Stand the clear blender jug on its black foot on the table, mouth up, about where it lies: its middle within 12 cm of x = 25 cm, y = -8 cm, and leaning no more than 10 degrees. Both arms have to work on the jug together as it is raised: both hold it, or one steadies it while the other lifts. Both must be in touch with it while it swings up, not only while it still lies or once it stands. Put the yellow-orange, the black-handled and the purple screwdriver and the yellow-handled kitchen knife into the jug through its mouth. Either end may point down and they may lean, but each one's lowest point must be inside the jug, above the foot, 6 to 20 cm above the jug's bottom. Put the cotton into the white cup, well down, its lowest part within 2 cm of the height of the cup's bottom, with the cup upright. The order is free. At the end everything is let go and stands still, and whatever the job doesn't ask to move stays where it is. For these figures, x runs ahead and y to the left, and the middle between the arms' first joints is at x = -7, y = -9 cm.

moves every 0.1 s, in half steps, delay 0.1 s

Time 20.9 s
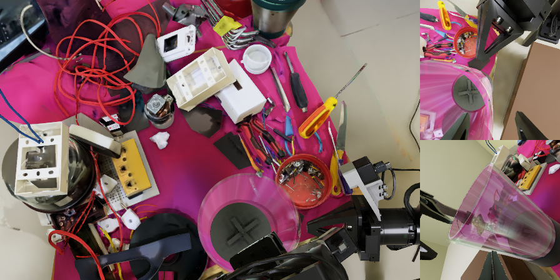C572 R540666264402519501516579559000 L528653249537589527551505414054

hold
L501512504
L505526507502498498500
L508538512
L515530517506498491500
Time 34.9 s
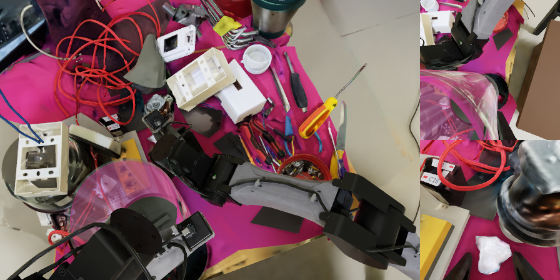C572 R473713318451564559578501563049 L486645253540587529552504415011

R500508500
R499508496
R501506496
R501506496
R501506496
R501506496
R501506496
R501506496
R501506496
R501506496
R501506496
R501506496
R501506496
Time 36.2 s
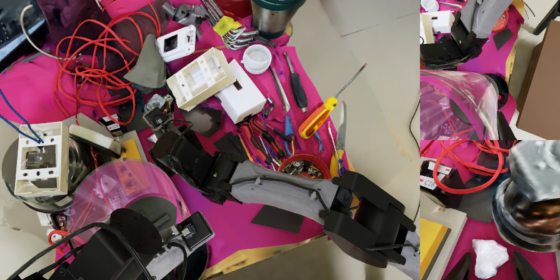C572 R473713319451564559578502563049 L486645253540587529552504415011

R502506498
R502506498
R502506498
R502506498
R502506498
R502506498498502498495
R502506498498502498495
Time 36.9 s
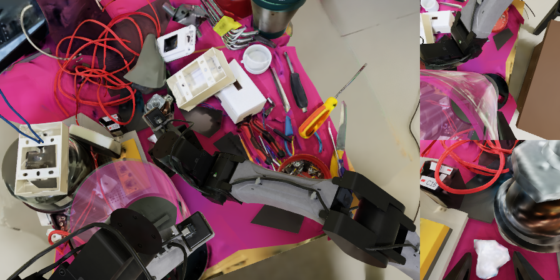C572 R473713319450564559577502563048 L486645253540587529552504415011

R502506498500502498495
R502506498500502498495
R504506499500502498495
R504504499498502498495
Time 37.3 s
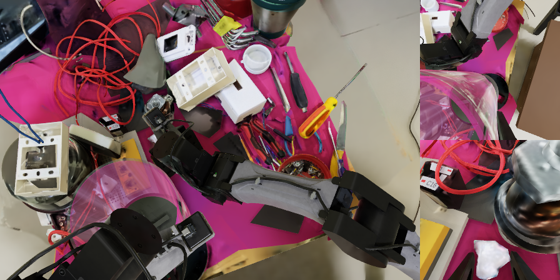C572 R473713319450563559577502563041 L486645253540587529552504415011

R504504499498500498495
R505504497498500498495
R503504496498500498495
R503504496498500498495
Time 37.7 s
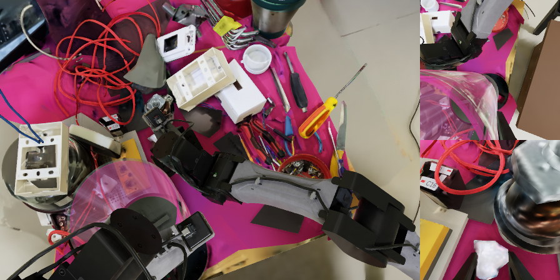C572 R472713319450563559577502563035 L486645253540587529552504415011

R504504499498502498495
R504504499498502498495
R504504499498500498495
R504504499498500498495
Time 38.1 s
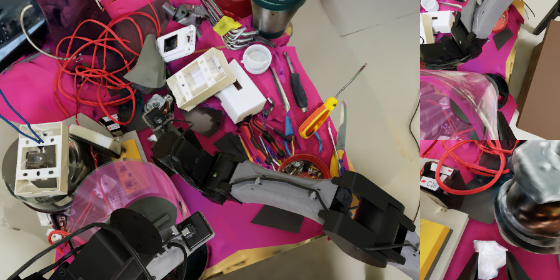C572 R472713319450563559577502563031 L486645253540587529552504415011

R504504499498500498495
R505504497498500498509
R505504497
R505504497
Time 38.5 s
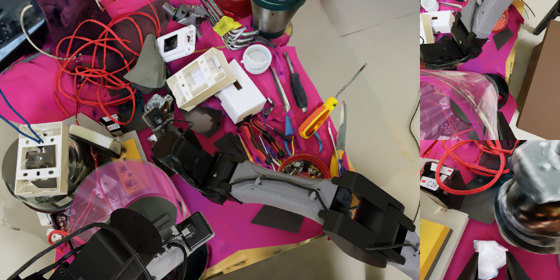C572 R472713319450563559577502563031 L486645253540587529552504415011

R504504499
R504504499
R504504499
R505504497
R505504497
R504504499
R507480495
R512454492
R519424487
R526396482
R519398485
R505400495505500507500
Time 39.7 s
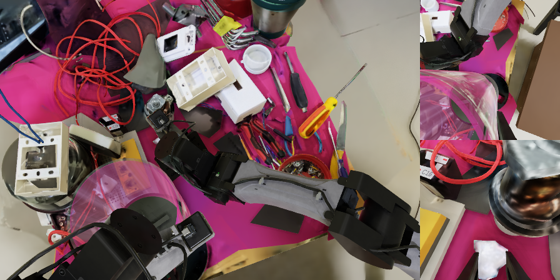C572 R477713316455570556577499563031 L486645253540587529552504415011

R489402504507502516500
R482400507511502518500
R482400507511502518500
R482400507511500518500
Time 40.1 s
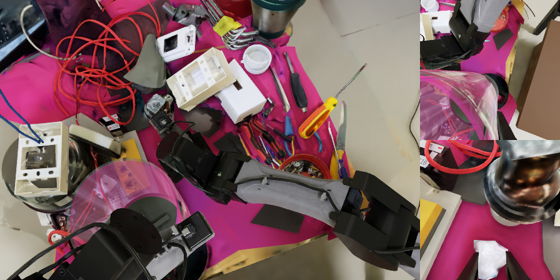C572 R479713316457571555577498563031 L486645253540587529552504415011

R480402508511500518500
R480412508511500518500
R484436507508500514500
R487466506506500509500
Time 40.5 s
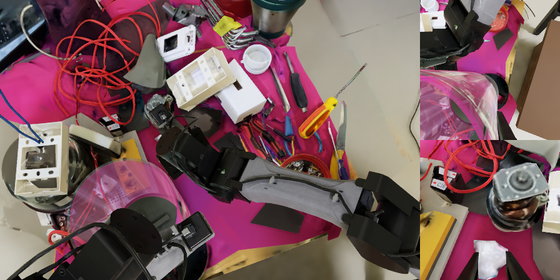C572 R477702316453567557577501563031 L486645253540587529552504415011

R489488504505500505500
R491496502
R491496502
R493498503
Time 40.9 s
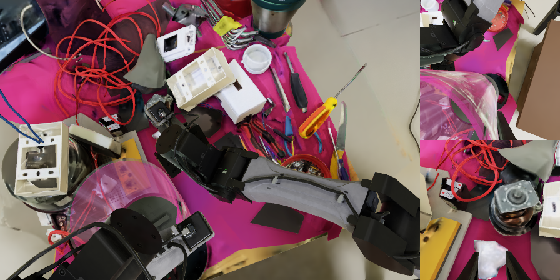C572 R476701316451565558577502563031 L486645253540587529552504415011

R497502504
R499504504
R500504502
R502506502
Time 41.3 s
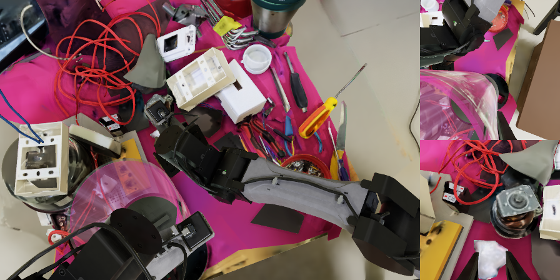C572 R476700317451564559578502563031 L486645253540587529552504415011

R502506502
R500506500
R502506500
R500506500
R500506500
R500506500
R500506500
R528500511496500497500
R555496521
R576492527495500495500
R591474535494498497500
R587446545495498503500
